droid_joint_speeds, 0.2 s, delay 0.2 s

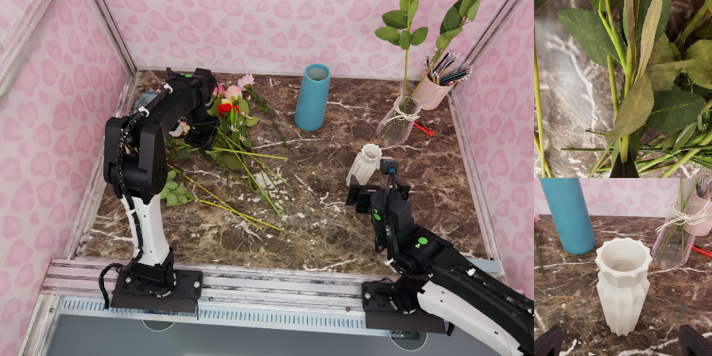R joints 42 43 19 -5 37 17, 254 -209 157, 92 2 -39, 3 -100 2, 91. L joints -9 116 94 -69 3 -85, 371 230 80, -3 -5 -100, 97 -25 -2, 1. Camera -122 28 871, 46 3 -89, 6 -100 0

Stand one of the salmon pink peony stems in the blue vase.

[0.00, 0.00, 0.00, 0.00, 0.00, 0.00, 0.00, -0.21, 0.15, 0.51, -0.33, -0.10, -0.23, 1.00]
